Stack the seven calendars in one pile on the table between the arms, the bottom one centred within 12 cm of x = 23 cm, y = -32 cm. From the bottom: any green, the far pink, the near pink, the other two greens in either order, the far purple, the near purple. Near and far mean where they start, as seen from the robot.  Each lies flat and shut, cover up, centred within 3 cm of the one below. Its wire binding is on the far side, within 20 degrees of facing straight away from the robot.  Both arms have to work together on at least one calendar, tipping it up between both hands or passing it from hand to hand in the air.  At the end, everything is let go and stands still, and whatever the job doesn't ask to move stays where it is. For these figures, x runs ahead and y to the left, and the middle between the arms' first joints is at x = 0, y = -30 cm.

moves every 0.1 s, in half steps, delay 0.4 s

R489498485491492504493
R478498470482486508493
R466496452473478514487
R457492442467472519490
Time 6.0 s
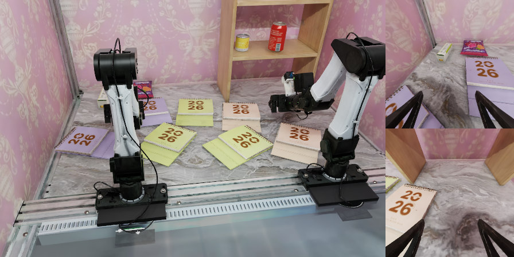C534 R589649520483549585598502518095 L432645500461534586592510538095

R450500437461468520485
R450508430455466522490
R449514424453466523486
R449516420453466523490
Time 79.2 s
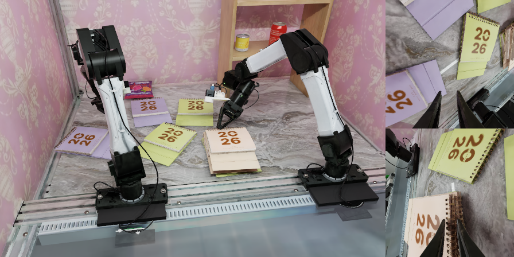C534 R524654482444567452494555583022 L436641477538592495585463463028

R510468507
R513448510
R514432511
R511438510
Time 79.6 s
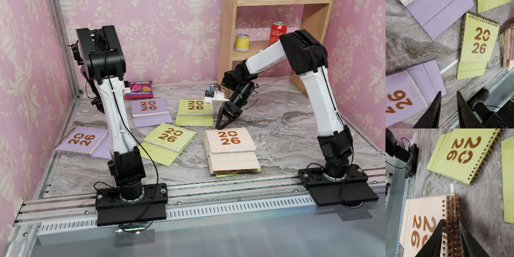C534 R523655483443567453493553584029 L436641477538592495585463463028

R512450508
R512460508
R508462509506500504500
R507462512508500503500
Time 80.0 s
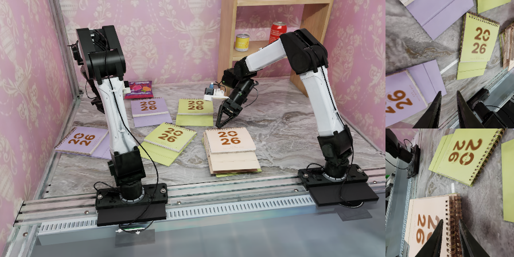C534 R523652483444567452493555584029 L436641477538592495585463463028

R505466511508500503500
R503478507505500502500
R503494501
R504506498
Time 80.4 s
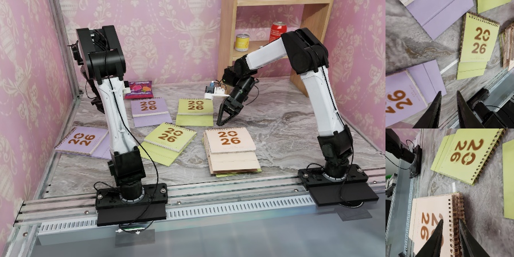C534 R524650483445567451494555583029 L436641477538592495585463463028

R502508499
R502508499
R500506500
R500506500
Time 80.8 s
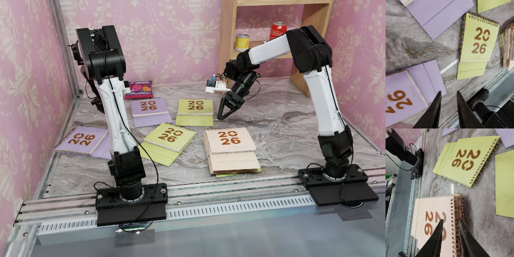C534 R524645484443567453492553585029 L436641477538592495585463463028

R500506500
R500506500
R500506500
R500506500
R481508506498510501500
R462512512496520500500
R437518521492532501500
R420520526490540502500
R405520527488546503500
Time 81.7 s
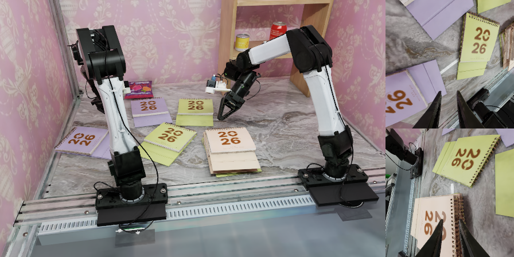C534 R524645484443568453493552585029 L436641477538592495585463463028

R399522529488548503500
R403526532488550503500
R411526535488548503500
R429524531490540502500
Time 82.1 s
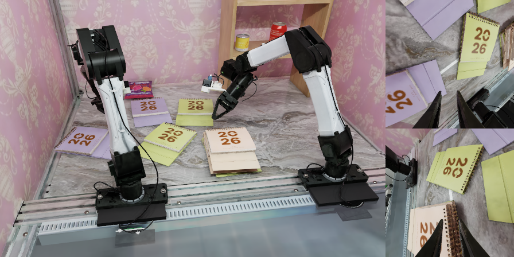C534 R517647488437567461505553584029 L436641477538592495585463463028

R439520529493534503500
R447516523495530502500
R452514519496524502500
R456516515496520502500
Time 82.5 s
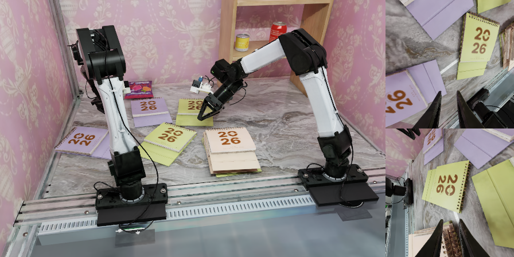C534 R505650491430566472522558579029 L436641477538592495585463463028

R465514511499514503500
R468510512499512503500
R466504513502512504500
R465506511502512504500
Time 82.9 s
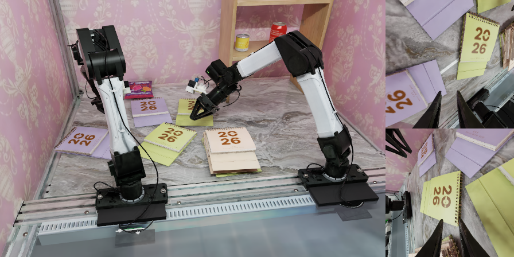C534 R500651494427565479532560574029 L436641477538592495585463463028

R461506511502512505500
R463504510502510505500
R467502510502508505500
R474502509504504505500
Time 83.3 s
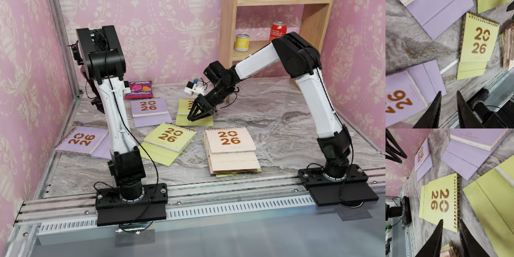C534 R497653495426565482537561570029 L436641477538592495585463463028

R477498508504502505500
R477496508504502505500
R477496508504502505500
R478498505504502505500
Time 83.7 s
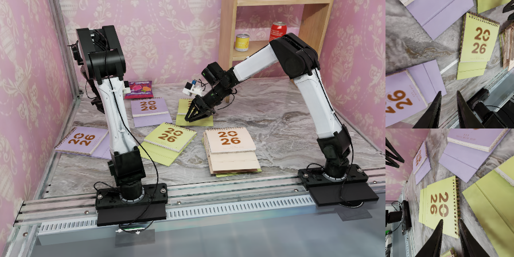C534 R495654495426565485541561568029 L436641477538592495585463463028

R482498504504500505500
R487498501
R493498503
R497498503
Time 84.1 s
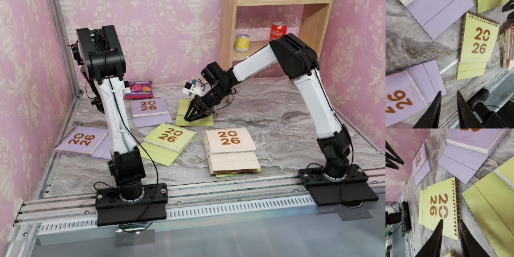C534 R494654496425565486541561567029 L436641477538592495585463463028

hold
hold
hold
R494504501
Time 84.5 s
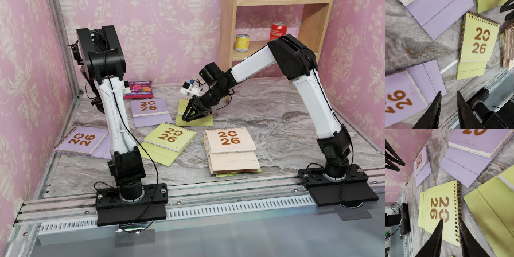C534 R492654496424564487540561568029 L436641477538592495585463463028

R487508501500496500500
R488520503
R495530498
R500538496
R502538495
R501536493499496498500
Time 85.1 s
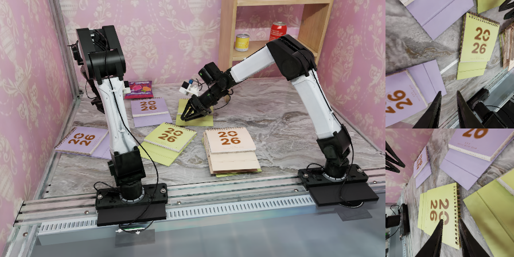C534 R491654497424564487540561569029 L436641477538592495585463463028

R505538491500496496500
R505536487499496494500
R502530486501496493500
R500526485503496492500
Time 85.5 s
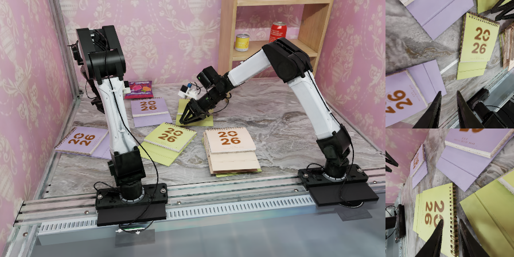C534 R490659498424564487540561569029 L436641477538592495585463463028

R499526483502496490500
R501528482502498490500
R503532481501498488500
R508532483500498489500
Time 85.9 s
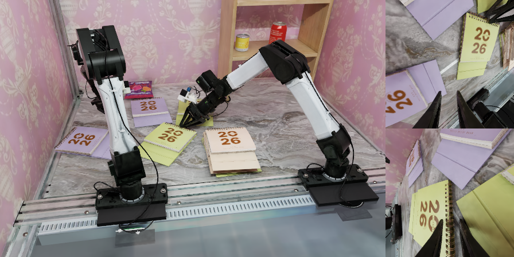C534 R490662497425565487541560568029 L436641477538592495585463463028

R511532486498498490500
R514532487496498491491
R514532487495498489491
R513530485496498491495
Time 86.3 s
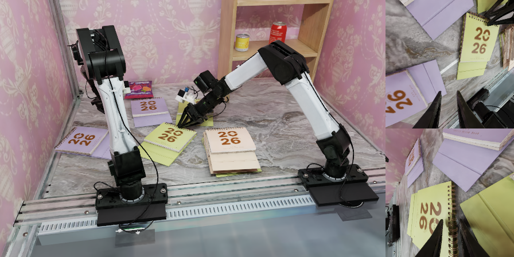C534 R488662497426566488540558570029 L436641477538592495585463463028

R513526485496498491500
R513526485496498491500
R514526487496498491500
R513526485496498491479
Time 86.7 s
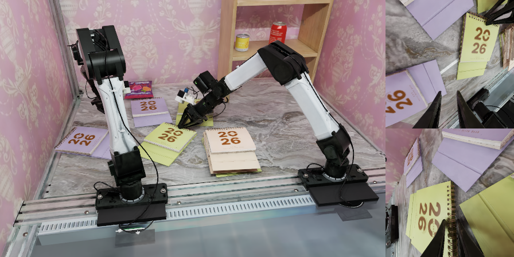C534 R488663497426566488541558570021 L436641477538592495585463463028

R512524488496500491479
R510520489495500493485
R510520489497500493485
R510520489497500493485
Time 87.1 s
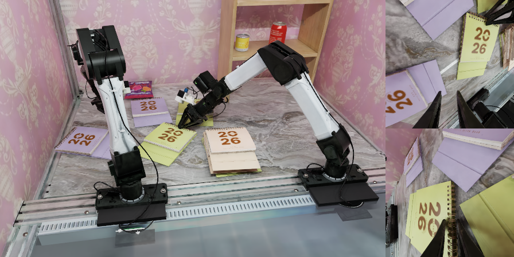C534 R488663497426566488540558571021 L436641477538592495585463463028

R510518489497500493490
R511518491497500493490
R513506494495500498490
R514494498495500502490
R516484502493500505490
R518474505494500507490
R517474504493500505490
R518476505495502502490
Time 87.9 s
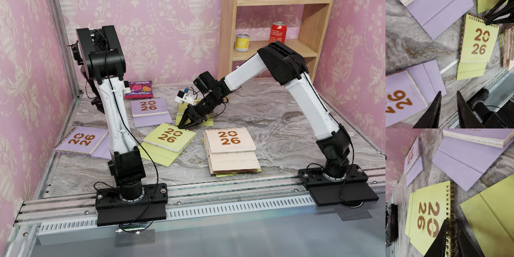C534 R488663496426566488540558571016 L436641477538592495585463463028

R512476503
R512476503
R513476505
R513476505
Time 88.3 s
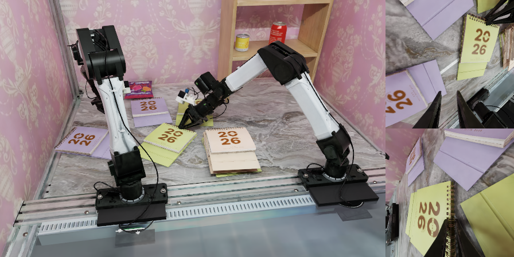C534 R488663496425565487538559571016 L436641477538592495585463463028

R511476504
R507478506
R501476508
R496478511502502505490
R492478512503502507490
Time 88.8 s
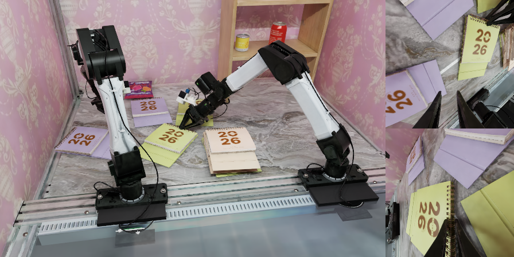C534 R489663495425565486538560571016 L436641477538592495585463463028

R490478513505502507490
R490478513505502507490
R490452513505502507490 L516504517499490503500
R490424511505502507490 L533508536500478504500
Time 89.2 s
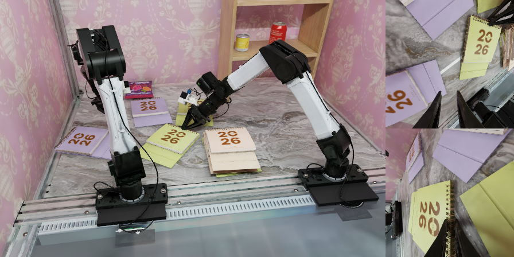C534 R491663494426566484539561569016 L436641477538592495585463463028

R488398512506500508490 L545514552499468507494
R480372513507498512490 L553516562501464508494
R469358518513496519490 L546516560501462508500
R487358510513486520490 L544518566503456507500
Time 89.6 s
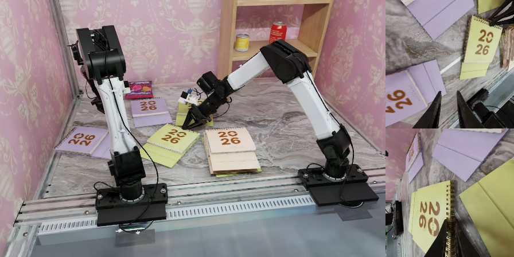C534 R492663494427567484541561568015 L437642477538593495586463465028

R511368500513474520490 L547520573503452507500
R515394495511472519490 L541520563503458507500
R527416488509462520490 L542522567501458508492
R536432478510454522490 L542526571500454509492
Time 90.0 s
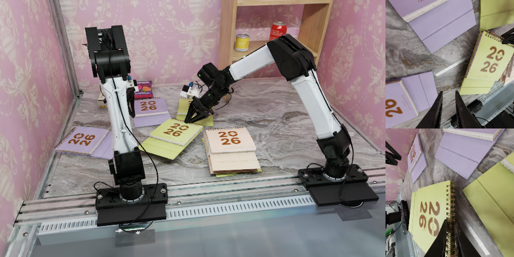C534 R494654494431570483545561565015 L445643485534594498591467476023

R526440475510456524490 L533524564500460511500
R532438473511452526490 L537520573503458512500
R535436471512448527490 L535514581506454515500
R526434475510454528490 L529510575507458512500
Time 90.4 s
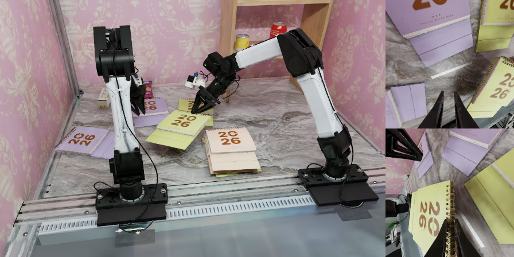C534 R502646494433571476541561568015 L454646493531595504595470493018

R533438475509452526490 L534514577507458512493
R538444472507452525490 L536516578506454513493
R529450472504456524490 L530514572506460513500
R532460473502458523490 L536514576506458515500
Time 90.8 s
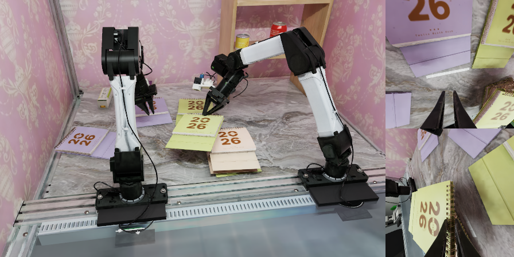C534 R512645491439571464529562573015 L461649501526596507596474510016

R533470470501460522490 L538514577506456515500
R522476475500466520490 L528512569506460513500
R519482479497470519490 L530516563506460513500
R516484482498472516490 L527516562506458513500
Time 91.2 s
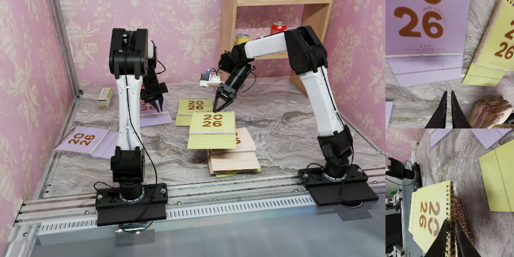C534 R521640488444570455513561578015 L469651509520597510594478525008

R505502487498478514490 L528514564506460513492
R497520493497486512490 L528514558504464514492
R489534496497490512490 L513512534500474511500
R486542498496494511490 L499508518500482509500
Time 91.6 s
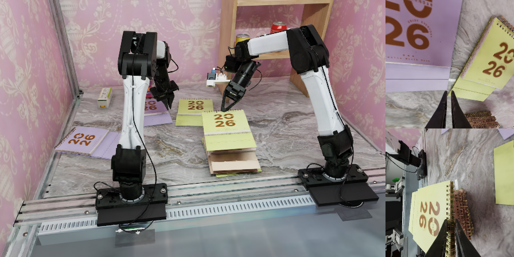C534 R527638485450568447500561579015 L476653518514598514590481540008

R485544500500496511490 L490506507501486508500
R482542504503496512490 L488504507501490508500
R480538504506496513490 L490504511503494507500
R479536507507496512490 L490504511503496507500
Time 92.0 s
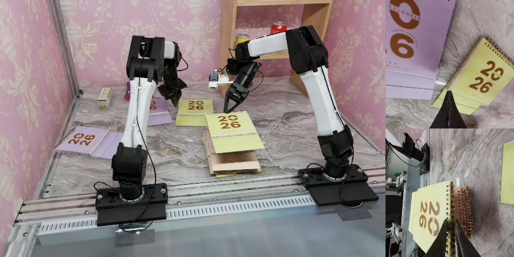C534 R530639483452567444494561579015 L482655525509598516584483551000

R481534506507496510490 L493504510502496505500
R480532504507496510490 L495504509
R480526504505496511490 L499502507
R481524502502496510490 L500500504
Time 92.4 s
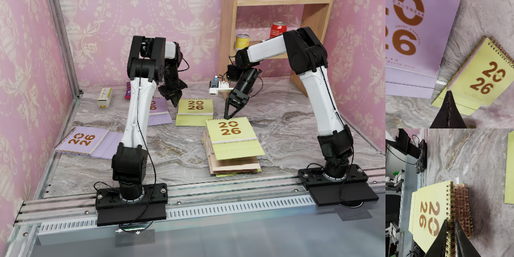C534 R530645483452567444494561579015 L482655525508598516583485554000

R481518502502496510490
R480516500500496509490
R482512499500496509514
R482512499500496509507
